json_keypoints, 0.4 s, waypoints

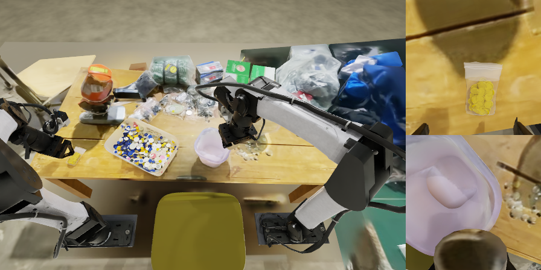R 248 -111 139, 5 8 -100, 36 -93 -5, 46. L 258 479 78, 22 -4 -98, -26 -97 -2, 71. Camera -83 -3 714, 53 -2 -85, -2 -100 2
{"right": {"points": [241.7, -120.8, 258.4, 236.2, -80.9, 140.7, 259.7, -142.0, 137.2]}, "left": {"points": [231.6, 483.8, 195.5, 245.9, 435.3, 77.4, 269.6, 523.6, 79.5]}}

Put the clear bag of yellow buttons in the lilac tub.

{"right": {"points": [253.7, -59.0, 262.3, 258.0, -42.5, 143.1, 263.3, -62.3, 142.3]}, "left": {"points": [228.8, 475.1, 128.8, 242.6, 442.1, 11.4, 256.2, 492.3, 10.4]}}
